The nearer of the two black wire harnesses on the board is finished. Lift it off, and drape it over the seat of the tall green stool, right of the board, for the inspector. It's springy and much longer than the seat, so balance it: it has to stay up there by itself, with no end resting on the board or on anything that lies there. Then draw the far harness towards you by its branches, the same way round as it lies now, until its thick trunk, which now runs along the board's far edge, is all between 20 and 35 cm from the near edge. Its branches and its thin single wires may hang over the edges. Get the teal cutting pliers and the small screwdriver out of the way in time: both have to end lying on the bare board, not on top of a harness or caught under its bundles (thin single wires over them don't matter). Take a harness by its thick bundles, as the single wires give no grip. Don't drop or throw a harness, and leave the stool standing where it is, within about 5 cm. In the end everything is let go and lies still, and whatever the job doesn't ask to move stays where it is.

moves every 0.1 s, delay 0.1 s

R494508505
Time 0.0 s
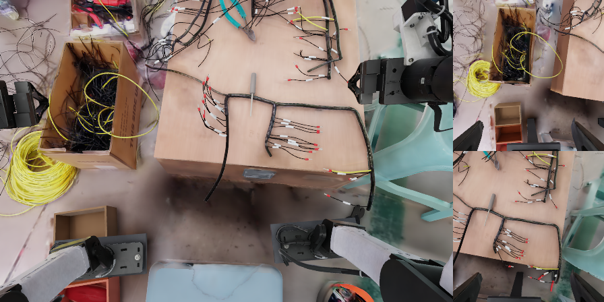C574 R573605314496586551600500510092 L417605302498588547600497508092

R488517510499502500500
R482525515499503500492
R481528517499505500492
R481529517499507500500
R489519511500507500500
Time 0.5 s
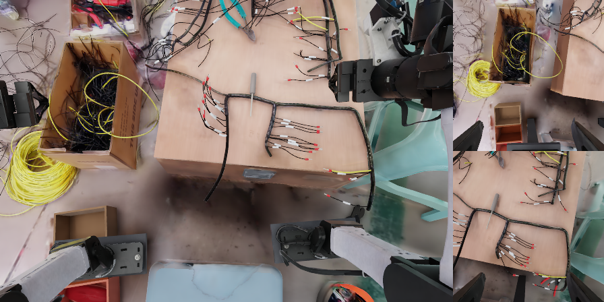C574 R565615320495587549599500511084 L417605302498588547600497508092

R490521512499507500495
R487524516500507500495
R482531519499507500500
R488524513498506500500
R489523513498507500494
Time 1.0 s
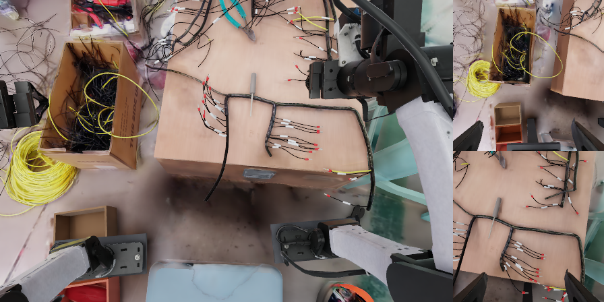C574 R558626325497588548600500507080 L417605302498588547600497509092

R486523517500507500494
R481530520499507500500
R488525513498506500500
R489524513498506499495
R486523516500506499495
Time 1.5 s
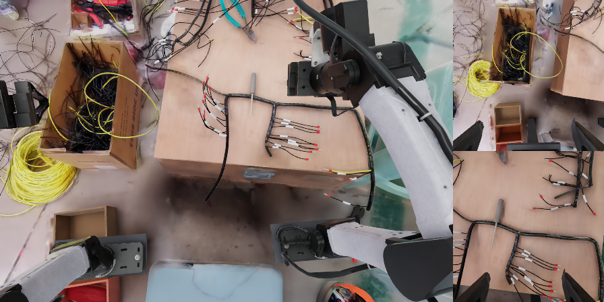C574 R551635331499588547600500503072 L417605302498588547600497509092

R481530520500506500500
R488525512498506499500
R489525512498506499494
R485524517500506500494
R481530520500506500500
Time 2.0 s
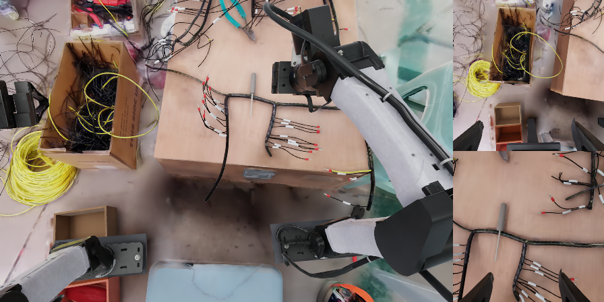C574 R544645338500589547600500499064 L417605302498588547600497509092

R487524512499505499500
R488524513499506499495
R485524517501506499495
R482528520500506499500
R486520516500505499500
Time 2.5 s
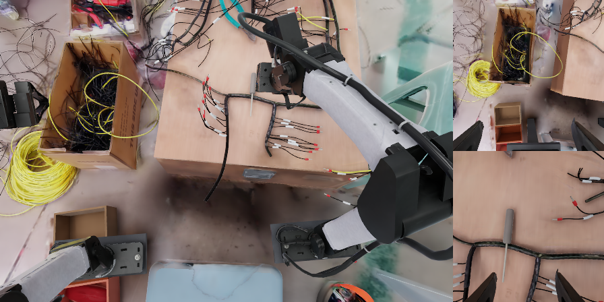C574 R536658342503590543600499496060 L417605302498588547600497509092

R488512517502505500494
R487503522505505501494
R486502522505504501500
R488503519504504501500
R490502517504503501500
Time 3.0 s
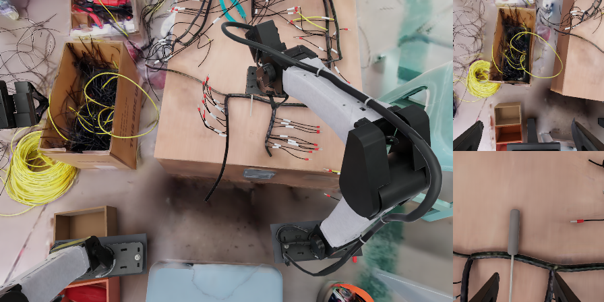C574 R532666345504591540600498493054 L417605302498588547600497509092

R491499516504503501500
R492498516504503500500
R492498516505503500500
R492498515505502500500
R492499515504502500500
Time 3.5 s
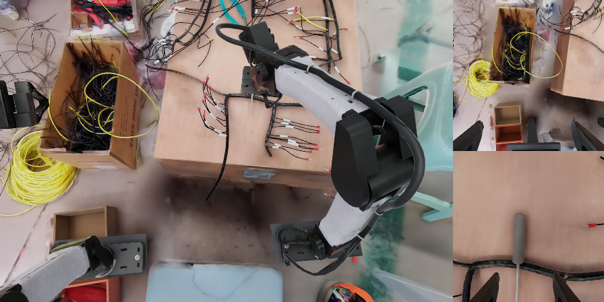C574 R530669347505591541600499491054 L417605302498588547600497509092

R493497513504502500500
R495495513504502500500
R496492512504502501500
R496492512504502501500
R496492511504502501500
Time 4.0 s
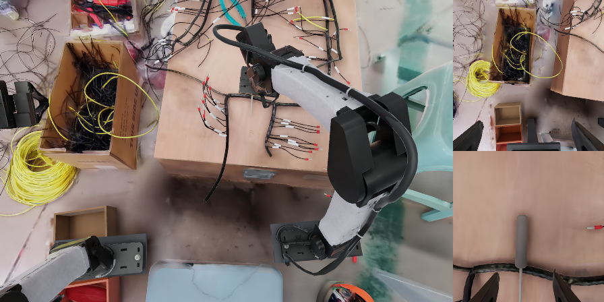C574 R530670348505591540600498491054 L417605302498588547600497509092

R496493511504502500500
R497494509503501500500
R498497505
R500499502
hold
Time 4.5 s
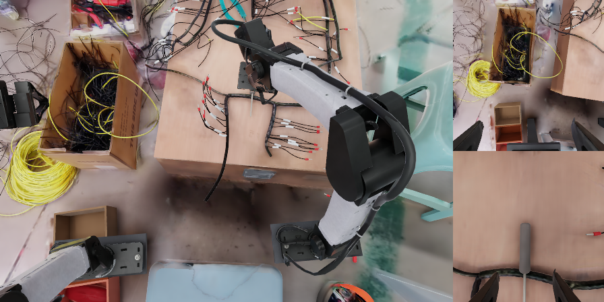C574 R529668350505590543599499490054 L417605302498588547600497509092

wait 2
R500509503500500500495
R500516505500501500495
R501522504
R503517500
R504515499498501499494
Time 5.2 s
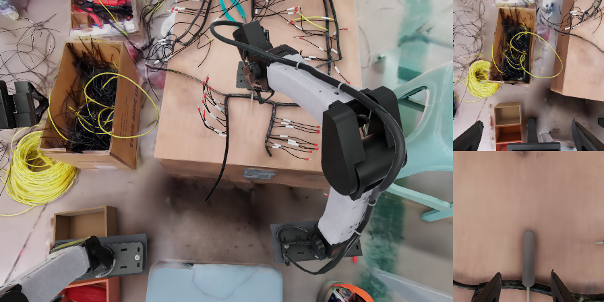C574 R528672353505589545599500489050 L417605302498588547600497509092

R505513499499501499494
R505515499
R506516497
R506517496497501499500
R506517495496500499500
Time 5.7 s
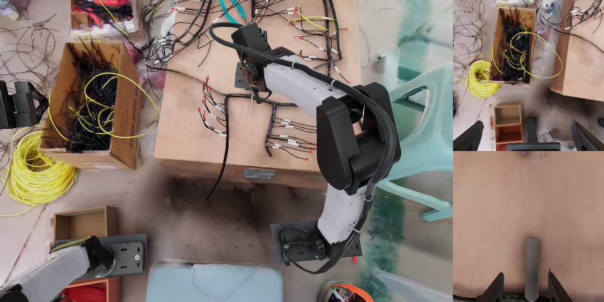C574 R527675355505589546599500489044 L417606302498588547600497509092

R506518495496500499500
R506514494497500499500
R506511494
R506508493
R507509492497500499500
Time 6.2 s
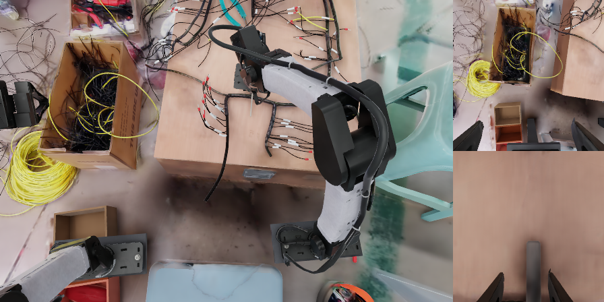C574 R527677356505589546599500489044 L417606302498588547600497509092

R507509492497500499500
R507509492497500499500
R506507494497500499500
R504504497
R503502498
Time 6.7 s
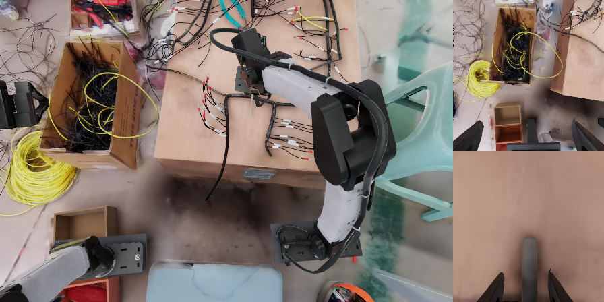C574 R528679354506589545599499488044 L417606302498588547600497509092

R501502497
R500502498
hold
R500500499499500500460
R500500499499500500460
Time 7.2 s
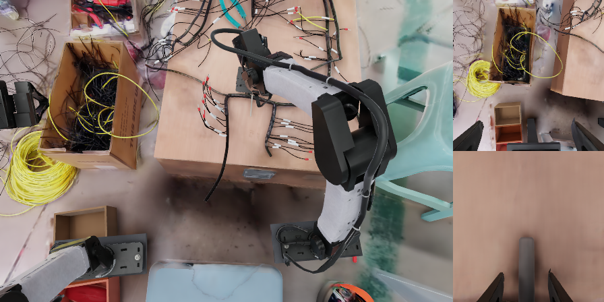C574 R528679354506590544599499488021 L417606302498588547600497509092

R499499500500500501480
R499499500500500501485
R499499500500500501485
R499499500500500501485
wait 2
R499488500
R499477500
R495470489502497500490
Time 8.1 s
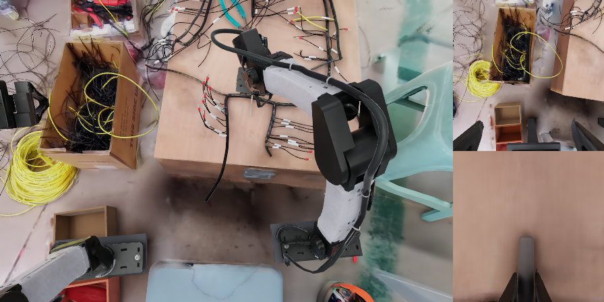C574 R529679353507591541599498488016 L417606302498588547600497509092

R490465480506494501490
R489464479508494502490
R485471473509492502490
R484480469509491501490
R485487463507490500490
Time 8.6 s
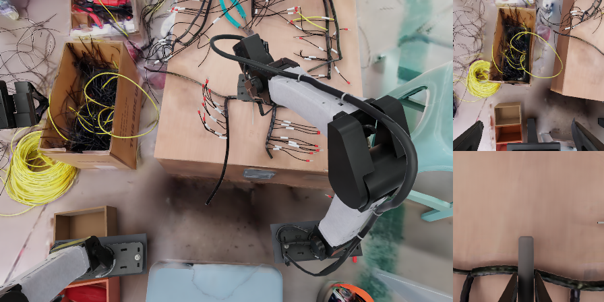C574 R527673342503590544600499495016 L417606302498588547600497509092

R485489463508490500490
R486489465509490500490
R488489468509491500490
R492489479508494500490
R495495490507497499490
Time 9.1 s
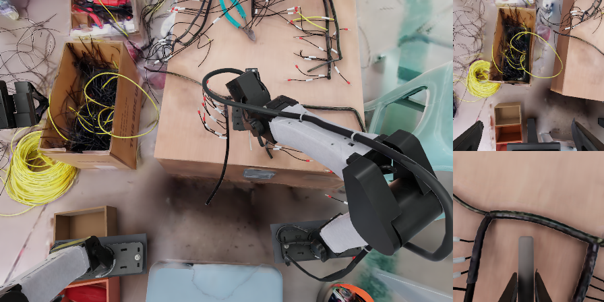C574 R522674326495588547600501509016 L417606302498588547600497509092

R497501497507499499490
R498505497506499499490
R500506497505500498490
R500505498504500498490
R499504499504501498490
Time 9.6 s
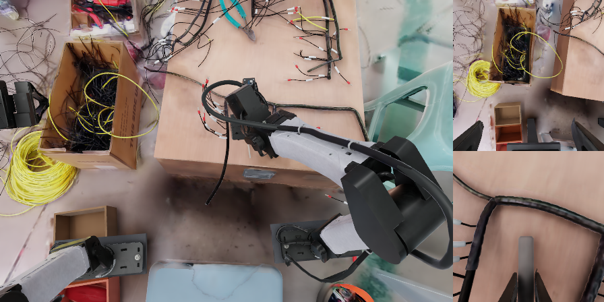C574 R522677323494586550599501511016 L417606302498588547600497509092

R499505499503501498490
R500505499503501498490
R501506500503501498490
R500507501503501498490
R500505501502501498490
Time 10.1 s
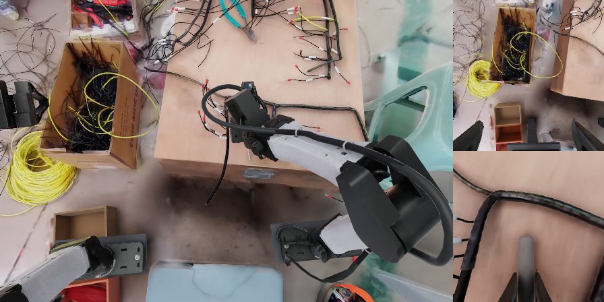C574 R521680323493586551599501511016 L417606302498588547600497509092

R501503500502501498490
R501501500502501498490
R501501500502501498490
R500501500502501498523
R501501500502501498523
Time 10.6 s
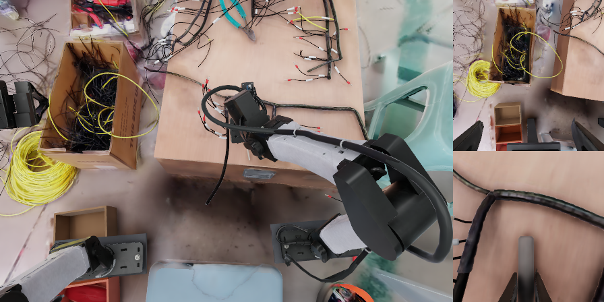C574 R521680323494586551599501511020 L417606302498588547600497509092

R501501500502501498517
hold
hold
hold
R500489501
